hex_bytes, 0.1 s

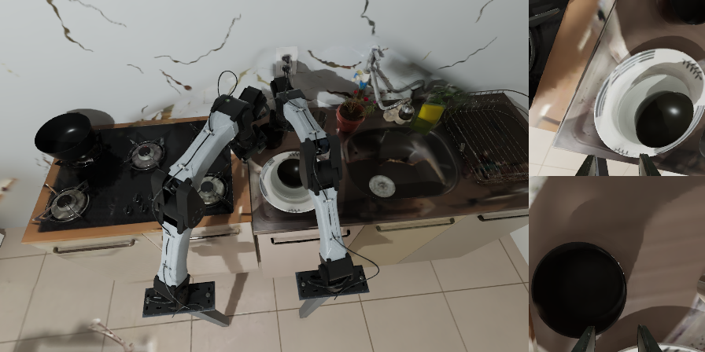R 47 802 712, -3 92 40, 100 6 -7, 33. L -53 709 520, 15 97 18, 82 -22 53, 32. Camera 902, -2 85 53, 100 3 0

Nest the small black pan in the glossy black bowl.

8097F88117EE80D813A267FA8048087FA7EF804A82
